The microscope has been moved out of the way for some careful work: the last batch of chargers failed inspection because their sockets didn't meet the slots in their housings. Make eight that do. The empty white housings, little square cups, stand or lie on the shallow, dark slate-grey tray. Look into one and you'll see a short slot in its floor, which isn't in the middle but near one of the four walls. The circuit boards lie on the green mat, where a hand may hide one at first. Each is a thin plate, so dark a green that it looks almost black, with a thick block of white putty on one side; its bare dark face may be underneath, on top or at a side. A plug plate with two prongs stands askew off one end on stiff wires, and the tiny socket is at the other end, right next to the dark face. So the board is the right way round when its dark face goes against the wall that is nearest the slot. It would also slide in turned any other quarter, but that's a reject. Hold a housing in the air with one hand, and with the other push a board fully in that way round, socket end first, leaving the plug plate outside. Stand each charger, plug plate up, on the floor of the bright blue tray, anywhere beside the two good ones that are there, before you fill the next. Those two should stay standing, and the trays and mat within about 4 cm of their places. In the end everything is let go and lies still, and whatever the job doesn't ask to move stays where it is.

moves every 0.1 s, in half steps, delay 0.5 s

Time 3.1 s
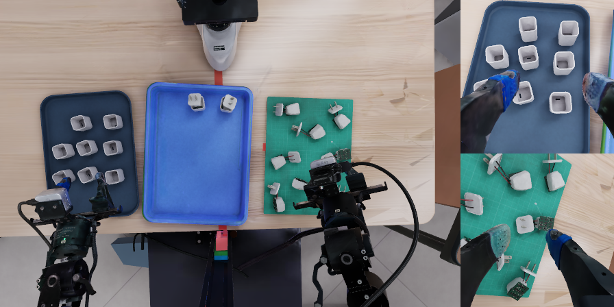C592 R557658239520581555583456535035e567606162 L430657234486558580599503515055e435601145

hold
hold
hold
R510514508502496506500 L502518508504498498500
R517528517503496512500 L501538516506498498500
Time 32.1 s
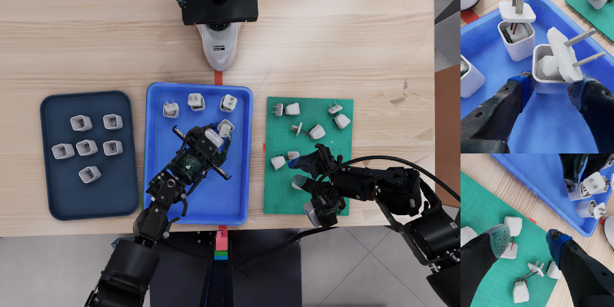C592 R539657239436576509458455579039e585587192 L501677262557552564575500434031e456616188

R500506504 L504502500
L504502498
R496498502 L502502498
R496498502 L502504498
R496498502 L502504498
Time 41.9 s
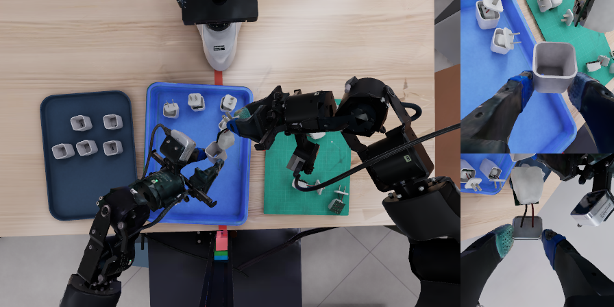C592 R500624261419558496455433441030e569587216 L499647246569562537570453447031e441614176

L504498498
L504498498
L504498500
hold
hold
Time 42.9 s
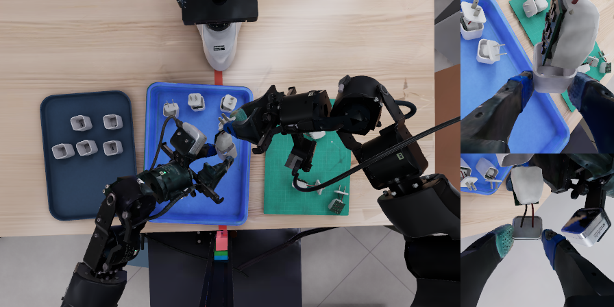C592 R500625261419558494457434438030e568587217 L502646247572560534567452444031e443615180

R502514492
R504506498
R508504500
R514504503
R520506505
R522504505
R512506503498498492490
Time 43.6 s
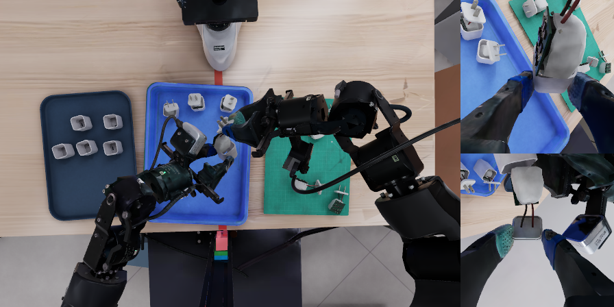C592 R499627260418556494459434437030e568588216 L502645247572560534567452444031e443615180

R502508498499494486490
R494510496499490478490
R490510498501488474490
R490510498501488478490
R490508498499490482490
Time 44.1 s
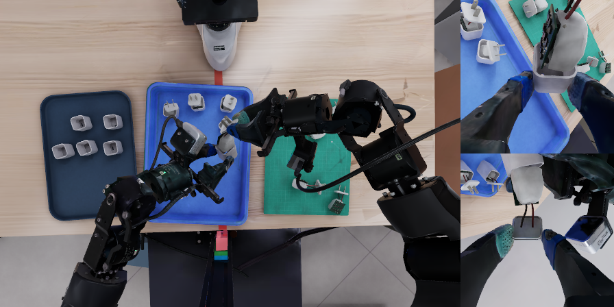C592 R502628260418557493459434437030e567588217 L502646247572560534567452444031e443615180

R490510496499490482490
R488506495501490484490
R494508494500496492490
R500512494
R502514492
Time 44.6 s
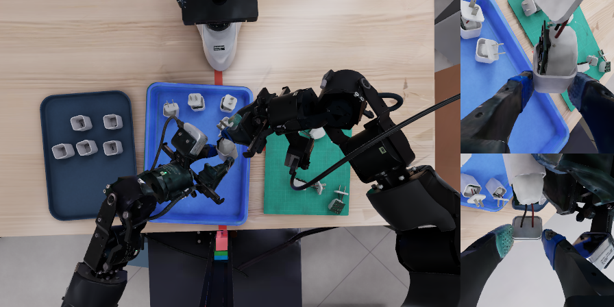C592 R499631258430570485455441433030e563586220 L502646247572561534567452444031e443615180

R503516488
R507520486
R507520486
R504512490
R502504496
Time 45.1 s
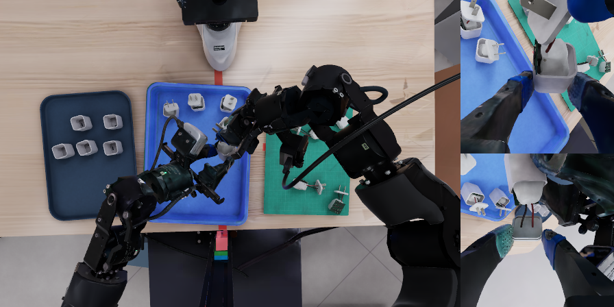C592 R497632257436575483454445431030e561586222 L502646247572561534568452444031e443615180

hold
hold
R504502498
hold
hold
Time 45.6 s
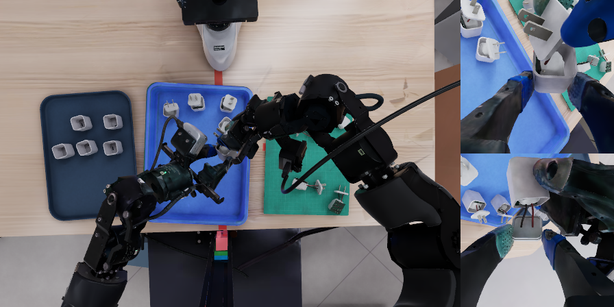C592 R498635256436575483454444431030e562587221 L502646247572561534568451444031e443615180

hold
hold
R500500498500500498514
R500500500500500498513
R500500500500498500511
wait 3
R502492506
R501484512
R503472522 L496512504506496502490
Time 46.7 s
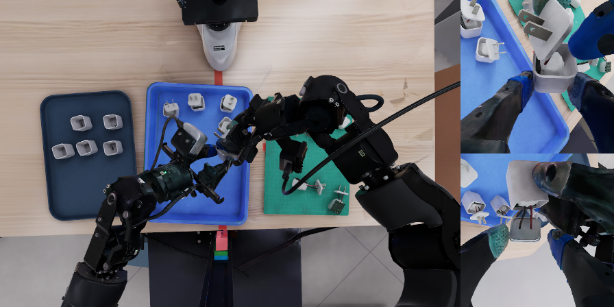C592 R498636255436575482454444431041e562587221 L502646247572561534567451444031e443615180

R501460530 L492524508512494505490
R505466530498518502500 L483530513516492507490
R509476526494534500500 L475536517518488511490
R523496521488548499500 L469536527523486513490
R529512519484556499500 L465538530527486513490
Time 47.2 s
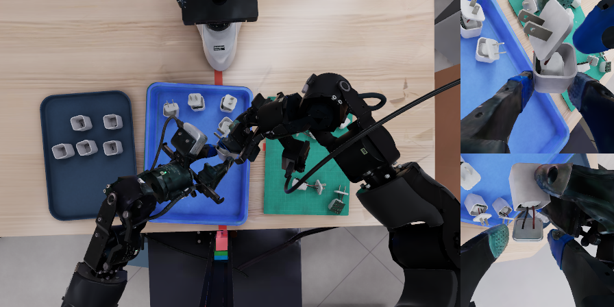C592 R499634256437575481453444432041e562586221 L501646248571560536568453444031e443615179

R533526514480560499500 L463544530529484513490
R531528512482560499500 L463546528529484513490
R529530511482560499500 L471550519523486513490
R530532509482560499500 L483548513519488511490
R528532507482560497500 L496542504516492509490
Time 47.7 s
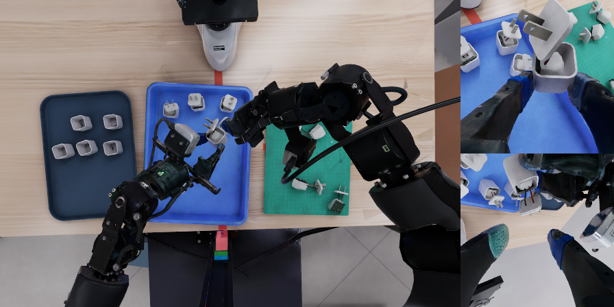C592 R503631263434575496434440454041e565585219 L495652256561556557578473444031e443615177

R530534507482560497500 L502536500514492507490
R526532507482560499500 L504540498510494502490
R528534507482560499500 L506550496506498502490
R528534507482560499500e499518482 L504550496
R526534507482560499500e498510492 L506538502
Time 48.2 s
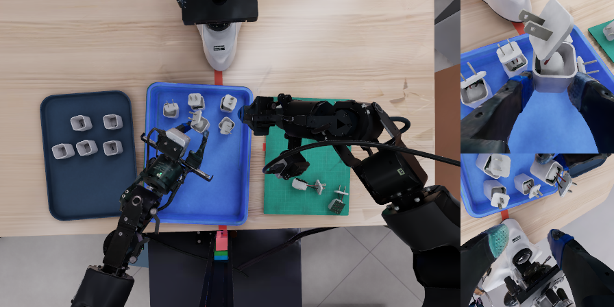C592 R511639267441578519421439506041e571589212 L487663262547547575586495450031e445616176

R522536505482558497500 L506528504
R522542501480558497500 L508524504
R522540503482556495500 L506520504
R523534511484556495500 L508516502
R520538509482558497500 L508512502
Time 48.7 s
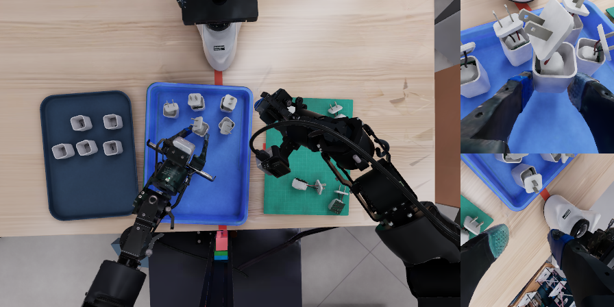C592 R520647270457583536439444556041e572593208 L486674262543544578588499452031e449617179

R520540507482560497500 L508510502
R514536505484552499500e467516512 L506508502
R512532505486546499500e473504519 L506506502
R514524509490534496500 L506502502
R504516510494526498500 L508500500
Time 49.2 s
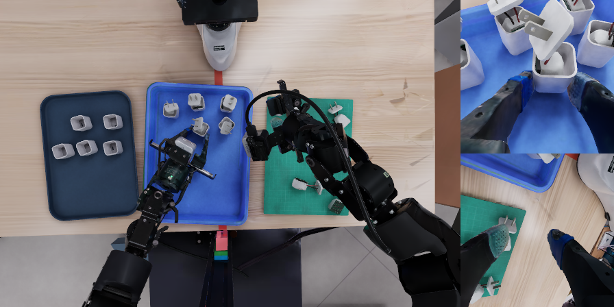C592 R526657270479590537476458587041e568595209 L486679262543545579588500453031e452617183

R500508506496514498500 L508498500
R500500506 L506498498
R500496506 L506498498
R498496506 L504502498
R498496506 L504502498
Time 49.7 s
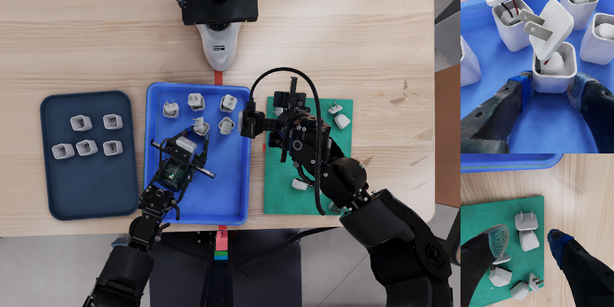C592 R529665270493595531509469595041e562599211 L486681262543544579588499453031e453617184

R498496506 L504498500
R498496504
hold
hold
hold
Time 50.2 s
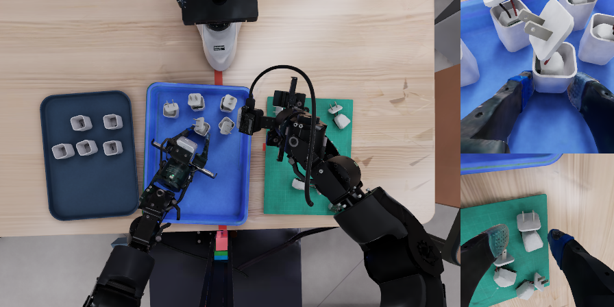C592 R529666270495595531510470595041e560599211 L487681262543544579588499452031e453617184

hold
L500500500500500500526
L500500500500500500526
L500500500500500500522
L500500500500498500505
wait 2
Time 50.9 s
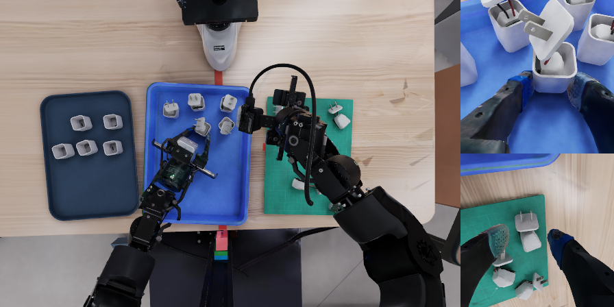C592 R529665271495595531511470595041e560599212 L487681262543544579588499452034e454617184

hold
L496492494
L493486488
L485478477
L471478469
L470472463
L468470458
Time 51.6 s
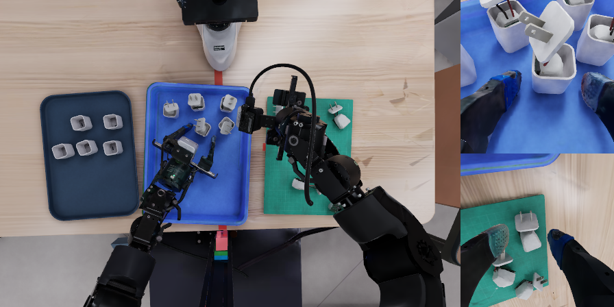C592 R529665271495595531511470595041e560599212 L488680262544544578588499452056e453617183

L444470461498488502500
L420470466496478502500
L389478467494470504500
L373484468494466504500
L363492471494464504495
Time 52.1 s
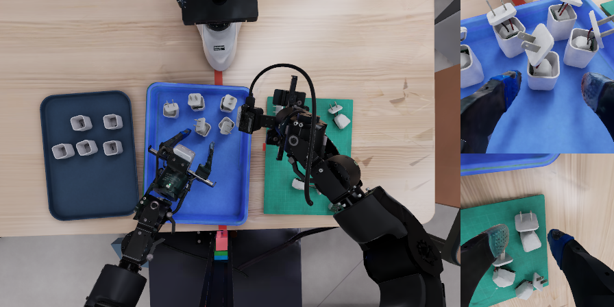C592 R529665271495595531511470595041e560599212 L486671257544543579587499451056e447616173

L363496473492464504495
L361498477494462504494
L361496479494462504500
L363500481494462504500
L363502483494462504500
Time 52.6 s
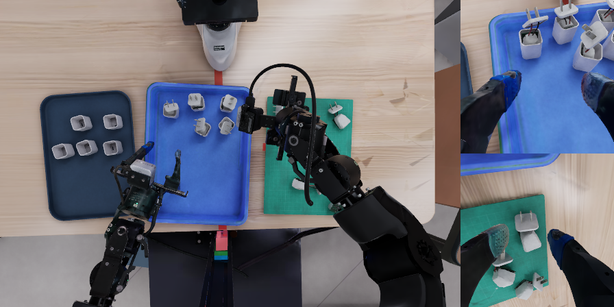C592 R529665271495595531511470595041e560599212 L461664251523545586597497475054e439612161

L371508486494464504500
L374510488494466504500
L398512493496474504500
L416506500500478504500
L442510503500484502500
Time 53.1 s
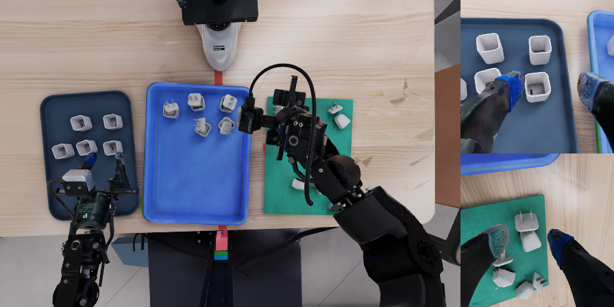C592 R529665271495595531511470595041e560599212 L429663248495548588600497508049e435608156

L456514506500486500500
L474506507500492500500
L490498508
L496496504
L496498502
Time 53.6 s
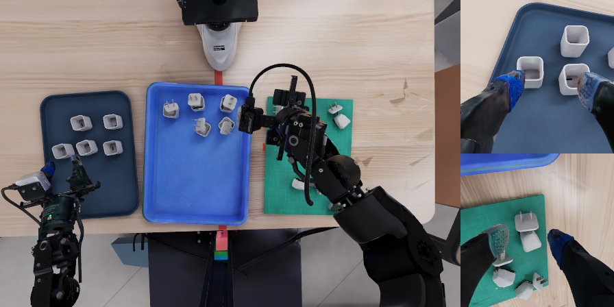C592 R529665271495595531511470595041e560599212 L407667245475551582596500529049e434608159

L496498502
L496498502
hold
hold
hold
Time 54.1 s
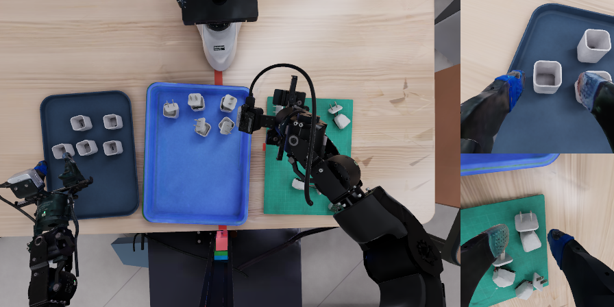C592 R529665271495595531511470595041e559600212 L403668246472551581595500533049e434609163

R500518506502504500500 L498518504
R499536512504508498500 L498536508
R502548510500506498500 L500544510
R504550504 L503542514
R508538502 L501532514
R508530502 L503524512
R504520500 L506516510502500500494
R502512500 L506510508500500500494
R502506500500498498486 L506506506500500500488
R504504500500498498486 L506502504500500500491
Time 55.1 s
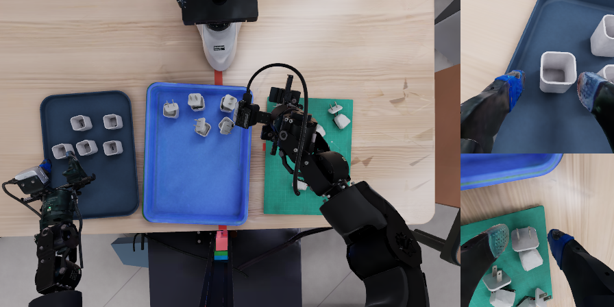C592 R528674274495594533515468594041e554601213 L401677247471551581594500534049e435611169

R502502498500500498491 L506502500500500500495
R502502498 L506502500
L504504498
R500504498 L504502500
R500502498500498500473 L502500500500502500465
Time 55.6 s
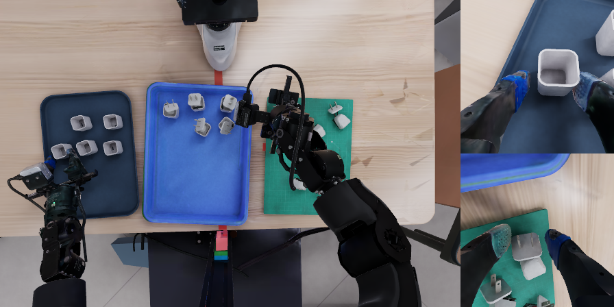C592 R528676274496594533515468594029e551601214 L401679249470551581594500534036e436612173

R500502498500498500473 L502500500500502500465
R504502498500500498486 L500500500500500500470
R504502498500500498486 L498500500500500500470
R502500500500500500486 L500500500500500500470
hold
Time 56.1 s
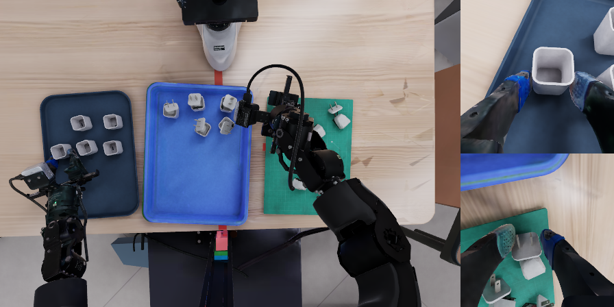C592 R528676274496594533515468594016e552601214 L402679249471551581594500534031e436612173

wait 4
R498476498498498504490 L500476500
R496454496498498508490 L500456500
R481424487495494522490 L516440495508514500490
R467406478492490536490 L525442485512526505490
R450398464490486544490 L559450477516540505490
R442398453490486546490e561464487 L583454474520546505490
R429402443490484548490e555464491 L600460471520550505490
R431410441490484544490 L606468469518552505490
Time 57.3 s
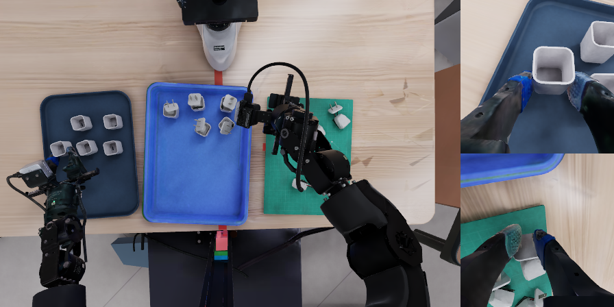C592 R527669273490595530514472595015e557599213 L404672250474549583595498531031e435611168

R421414436490484548490 L606470471520552505490
R419418434490484550490 L605468473520552505490
R419428426488484547490e518488493 L605470475520552505490
R417432426486486547490e512490497 L607468477522552505490
R418440424488484543490 L607468477522552505490
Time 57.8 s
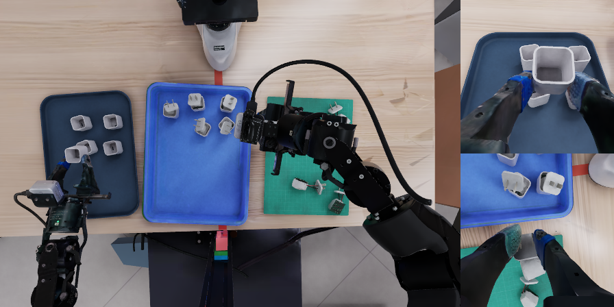C592 R511646260450585515512489599015e570594209 L425660247508532595600500492031e431606158

R413440426488484545490 L607466481524552503490
R421454430486486541490 L599466485524548503490
R429462439488488535490 L595468489522546503490
R446476457493494526490e486508507 L576472492520538503490
R456484466493494522490e487502511 L562476495516530501490
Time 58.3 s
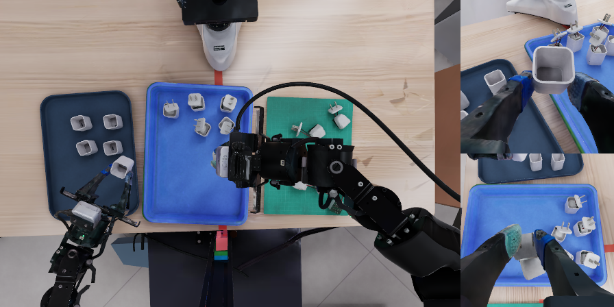C592 R491628243419558500501502600015e573593207 L453653240549516586585510449031e429604157

R473502477495494514490 L546482496512522501490
R482508491497496512490 L540484496510518500490
R494508500498498506490 L522488501506510500490
R496504498 L510492502
L502496502
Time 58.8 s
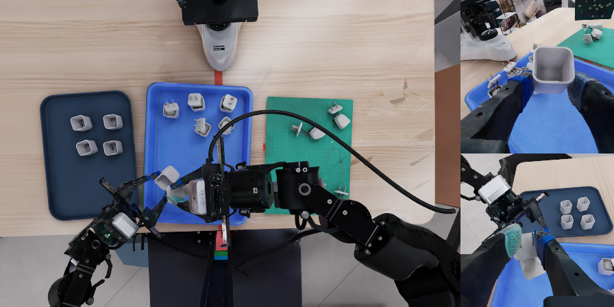C592 R475620229406533488491510599015e569597206 L475647236576506564562522424031e428605162

hold
hold
hold
hold
hold
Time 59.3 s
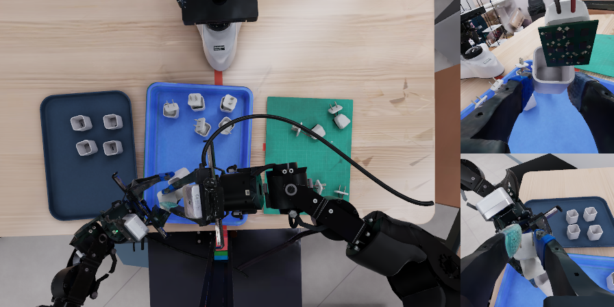C592 R473621229405529486489510599015e567598207 L479645235581504558556525421031e428606164

hold
R502506504500498502490
R504512508498496506490
R507518512498496504490
R506516510e497490514
R504514506e501486514
R504508508
R503504512
R501498516
R501494522
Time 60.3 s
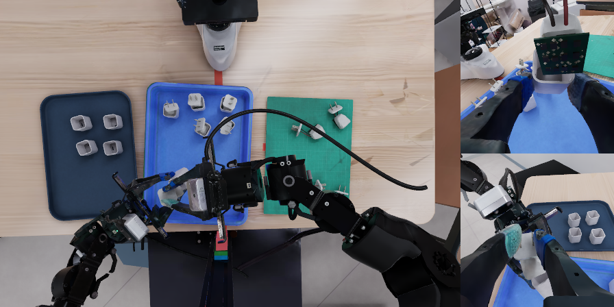C592 R474624229405524482485512598015e566598208 L480645235581504558555525421031e428606164

R499494520
R500502508510498496490
R500508500518498495490
R500510496524498493490
R500512494526500493490
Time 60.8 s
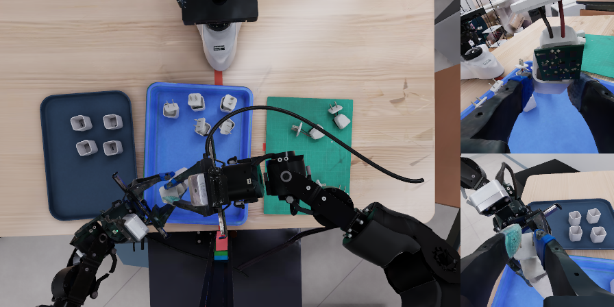C592 R474624232405525483485512598015e566597210 L480645235581504558555525421031e428606164

R500510494522500495490
R502514494520500495490
R504516496520500493490
R504516496518502493490
R506516502510502496490
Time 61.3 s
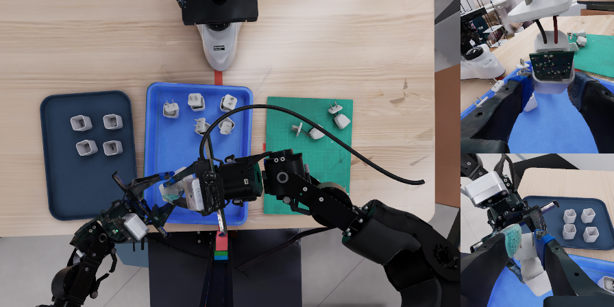C592 R473625231407531482481498598015e566596210 L479645236581504558556525421031e428606164

R510518506
R510518508
R510520510
R510520508
R508520508
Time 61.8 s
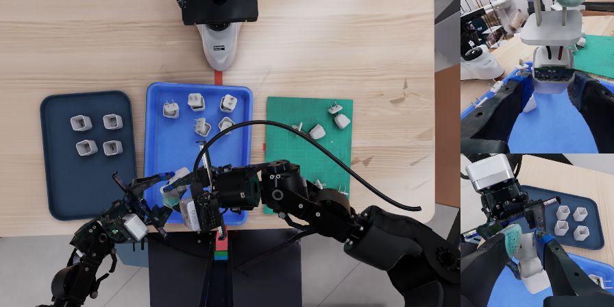C592 R473628229408537486479484597015e567596210 L480645235581504558555525421031e428606164

R504512504
R502510502
R502508500
R502508500
R504508500
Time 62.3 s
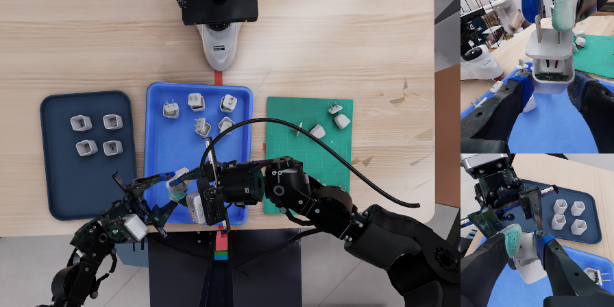C592 R475631231408536487480484597015e567597209 L480645235581504558555525421031e428606164

R504508500
R502508500
R502506502
R502506502
R504506502
R502506502
R502504502
R502504502
R502504502
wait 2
R502502500500500500514
R502502500500500500514
R500502500500500500511
R498492496
R498494496
R498494496
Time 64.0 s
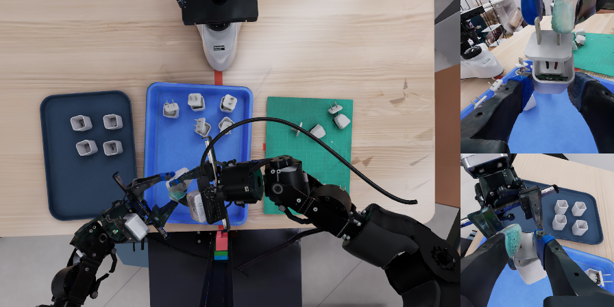C592 R475632231408536487480484597016e566597209 L480645235581505558555526421031e428606164

R498494498
R504486498
R512478501
R520468501 L498508510496490500490
R524460501 L493516518490482502490
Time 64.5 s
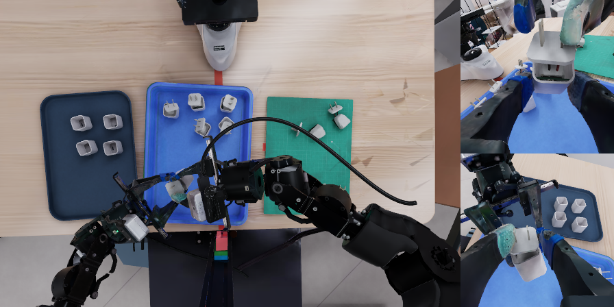C592 R475633232408537487480484597027e567597209 L480645235582503558555525420031e429606164

R531462512498514498500 L491522526486474499490
R537472518494528494500 L491526530482468499490
R547490520490542492500 L490530534480462499490
R557506519486550489500 L490530534478460497490
R561518521485554487500 L490532534478460497490
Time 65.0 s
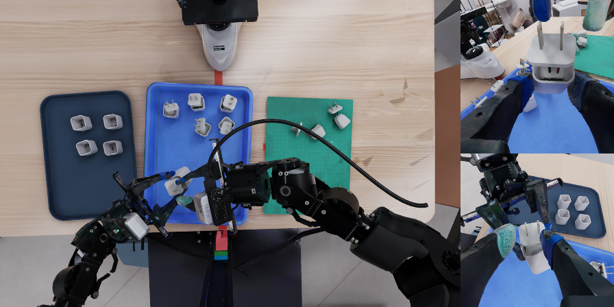C592 R479631230409538487480486597027e571595207 L479645237578505562559523423031e430607163

R559518523484554489500 L490534532478460497490
R557522523484554489496 L492536532478460495490
R559524525485554487500e514498463 L492536532478460495490
R557526525485554487495e508504468 L492538532478458497490
R555526525485556487500 L492538532478458497490
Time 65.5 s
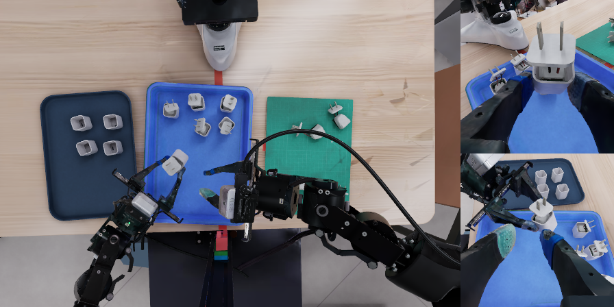C592 R493631236414549517517496598027e580590199 L476653246555517582581512443031e437610160

R555530525485556487500 L497538530478460497490
R555530525484554489500 L497538530480460497490
R553532525484554489500 L499536526482464497490
R551532526485554487500 L499534522484470497490
R551534526485556487500 L501528518486476497490
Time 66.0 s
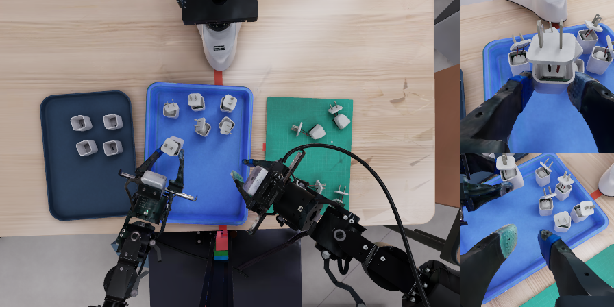C592 R509639242439564546562504578022e584589192 L472662254524533591596503474031e448614161

R551534528487556487500e466544498 L499524514488478497490e513504531
R549536530487556487500e454558490 L501522512492484498490e503504530
R551538528484558489500 L506524510494492500490
R549540524484556489500 L498524508496496502490
R547542520484556491500 L502522506
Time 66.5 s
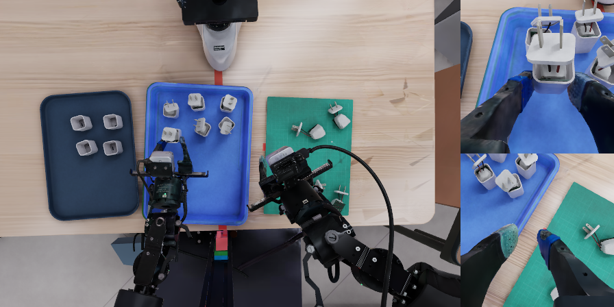C592 R524649247475578557592501539022e580594190 L470671259497547588600500503031e459617166

R537540516486548493500 L500518506
R531534516490542496500 L500516504e489500519
R521528513492532496500 L500512504e487500517
R514524511494526498500 L500510502
R506510510498514500500 L492508502
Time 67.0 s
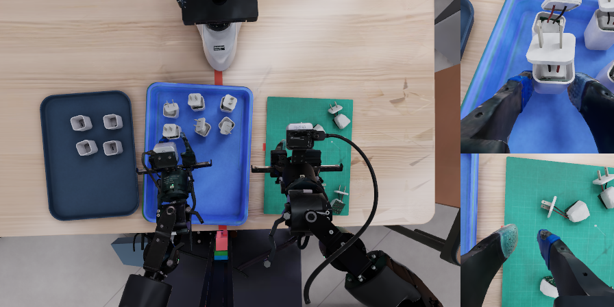C592 R537659253512586550599489494022e566608187 L469676260490551585599500512031e461618172

R502498510500506502500 L494506500
R500494508 L496502500
R500494510
R500494508
R500494508 L496504498
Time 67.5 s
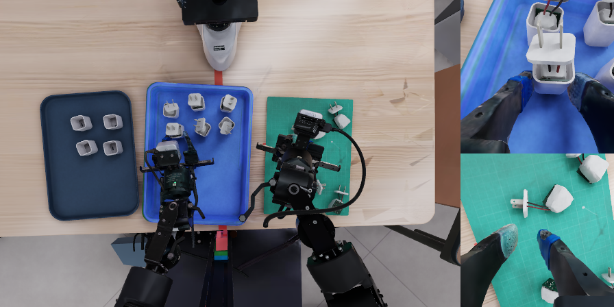C592 R542666254528588538594483472022e552614187 L470679261490551585599498512031e460618174

R498496506
R496496504
R498498504
hold
hold
hold
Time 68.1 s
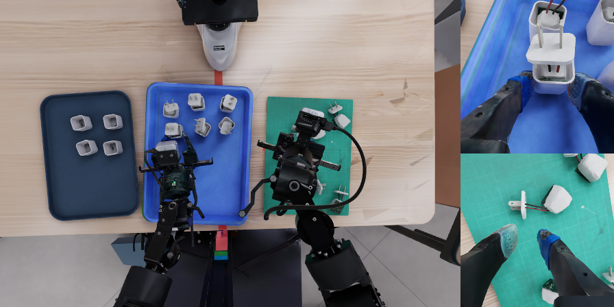C592 R542666255528588538594483471022e552615187 L470679261490551585599499512031e460618175

hold
L500500500500500500526
L500500500500500500526
L500500500500500500522
L500500500500500500505
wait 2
